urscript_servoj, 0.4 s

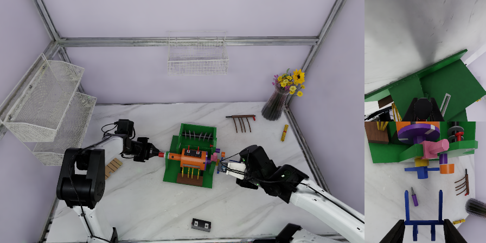R joints 36 60 46 -40 15 -48, 249 -172 157, 60 12 -79, 79 -22 57, 48. L joints -4 106 64 -25 40 -84, 382 163 65, 23 -67 -70, 88 -15 44, 16. Camera -116 60 878, 64 -2 -77, -2 -100 0
servoj([0.6355, 1.0402, 0.8021, -0.7012, 0.2653, -0.8339]) # right
rq_move(127) # right
servoj([-0.0741, 1.8585, 1.1097, -0.4294, 0.7031, -1.4615]) # left
rq_move(212) # left

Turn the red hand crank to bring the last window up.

servoj([0.7686, 1.0760, 0.8222, -0.4975, 0.3327, -0.7296]) # right
rq_move(241) # right
servoj([-0.0789, 1.8397, 1.0617, -0.3895, 0.6827, -1.4680]) # left
rq_move(255) # left
